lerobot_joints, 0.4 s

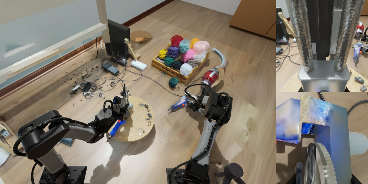R joints -22 143 89 -6 -10 -65, 514 -484 -76, 52 -2 -85, 61 -69 39, 65. L joints -46 98 31 57 -17 -3, 342 28 156, 87 -47 -16, -48 -88 0, 38. Camera -116 -35 838, 63 -1 -78, 2 -100 3
{"right_j1.pos": -21.9, "right_j2.pos": 142.7, "right_j3.pos": 88.7, "right_j4.pos": -6.4, "right_j5.pos": -10.3, "right_j6.pos": -64.8, "right_grip.pos": 70, "left_j1.pos": -45.8, "left_j2.pos": 98.0, "left_j3.pos": 31.3, "left_j4.pos": 57.2, "left_j5.pos": -16.9, "left_j6.pos": -2.9, "left_grip.pos": 41}

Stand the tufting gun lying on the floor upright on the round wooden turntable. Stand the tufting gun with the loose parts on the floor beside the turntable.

{"right_j1.pos": -21.7, "right_j2.pos": 140.3, "right_j3.pos": 95.9, "right_j4.pos": -18.7, "right_j5.pos": -9.9, "right_j6.pos": -63.2, "right_grip.pos": 26, "left_j1.pos": -45.9, "left_j2.pos": 93.2, "left_j3.pos": 32.7, "left_j4.pos": 53.8, "left_j5.pos": -17.0, "left_j6.pos": -2.9, "left_grip.pos": 0}
